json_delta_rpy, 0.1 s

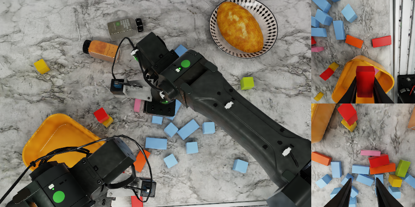R 326 -4 105, 5 27 -96, 99 -14 1, 44. L 147 100 125, 7 -14 -99, -98 18 -10, 28. Camera 152 -3 749, 25 -1 -97, -6 -100 0

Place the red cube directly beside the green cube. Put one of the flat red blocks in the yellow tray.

{"right": {"position": {"x": -0.6, "y": 6.7, "z": 0.0}, "rotation": {"roll": 1.2, "pitch": 0.2, "yaw": 1.8}, "grip": 0.52}, "left": {"position": {"x": 6.7, "y": 13.0, "z": -4.7}, "rotation": {"roll": -0.1, "pitch": -0.7, "yaw": -2.7}, "grip": 0.00}}
